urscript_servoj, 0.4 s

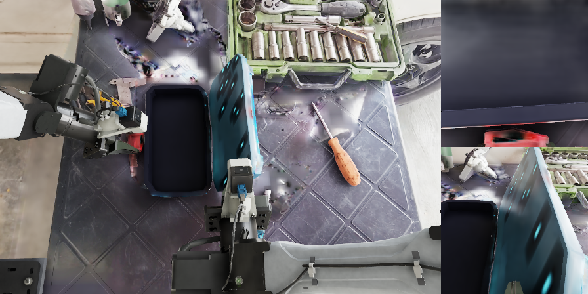R joints 90 109 66 -43 71 84, 162 -55 126, 95 2 -32, 2 -100 2, 0. L joints -27 105 47 -8 40 56, 265 137 21, -1 -71 -70, -100 2 0, 39. Camera -2 0 704, 35 -6 -94, -2 -100 5
servoj([1.5643, 1.9111, 1.1543, -0.7471, 1.2467, 1.4739]) # right
rq_move(255) # right
servoj([-0.4650, 1.8341, 0.8189, -0.1447, 0.6968, 0.9733]) # left
rq_move(147) # left

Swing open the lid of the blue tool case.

servoj([1.5622, 1.9109, 1.1561, -0.7480, 1.2465, 1.4714]) # right
servoj([-0.4659, 1.8337, 0.8230, -0.1475, 0.6936, 0.9686]) # left
rq_move(111) # left
